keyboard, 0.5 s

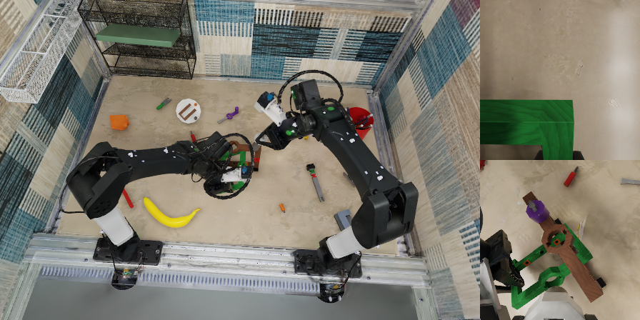R 82 712 483, -64 73 23, 58 26 78, 36. L -14 881 395, 49 87 -5, -6 -2 -100, 14. Camera 946, 2 87 49, 100 -2 0

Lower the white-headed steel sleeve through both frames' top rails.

R> x36 L> a1 f1 k1 l7 x14
